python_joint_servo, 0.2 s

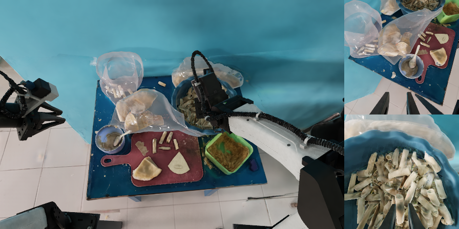R joints 33 103 70 -25 22 16, 404 -124 111, 62 -4 -79, 13 -98 15, 17. L joints 23 76 72 -78 44 78, 260 296 237, 37 -59 -72, -85 -53 0, 24. Camera 29 -20 735, 46 3 -89, 6 -100 0
right.servo_j([0.570, 1.793, 1.220, -0.430, 0.380, 0.281])
right.gripper.move(0.017)
left.servo_j([0.408, 1.328, 1.259, -1.361, 0.767, 1.369])
left.gripper.move(0.024)

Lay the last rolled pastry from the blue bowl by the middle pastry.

right.servo_j([0.567, 1.816, 1.229, -0.416, 0.372, 0.274])
right.gripper.move(0.018)
